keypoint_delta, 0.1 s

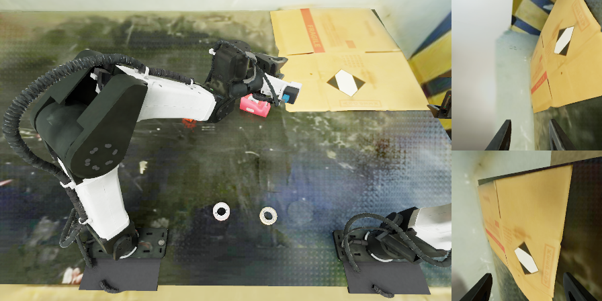R 587 431 418, 8 62 78, -2 78 -62, 75. L 144 376 452, 80 15 58, -2 98 -22, 40. Camera 567, -1 88 48, 100 1 0

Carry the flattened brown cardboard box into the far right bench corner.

R502502500500496502501503496 L500500500500504499500496501
